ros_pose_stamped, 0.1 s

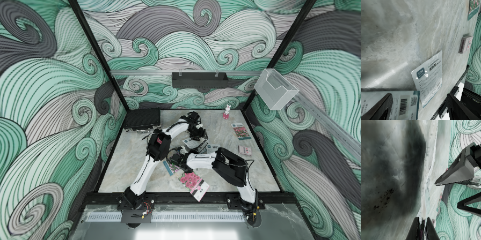R 294 -55 43, 78 -44 -45, 40 -22 89, 5. L 375 -106 67, -16 -66 -74, -19 -71 68, 71. Camera -54 60 795, 64 0 -77, 0 -100 0
right_pose: {position: {x: 0.2938, y: -0.0551, z: 0.0427}, orientation: {x: 0.735, y: 0.431, z: 0.262, w: 0.453}}
right_gripper: {position: 0.0053}
left_pose: {position: {x: 0.3753, y: -0.1062, z: 0.0668}, orientation: {x: 0.924, y: -0.121, z: -0.042, w: 0.360}}
left_gripper: {position: 0.0711}

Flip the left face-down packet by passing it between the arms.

right_pose: {position: {x: 0.2938, y: -0.0599, z: 0.0779}, orientation: {x: 0.732, y: 0.406, z: 0.283, w: 0.469}}
right_gripper: {position: 0.0000}
left_pose: {position: {x: 0.3825, y: -0.1044, z: 0.1111}, orientation: {x: 0.922, y: -0.100, z: -0.033, w: 0.373}}
left_gripper: {position: 0.0723}
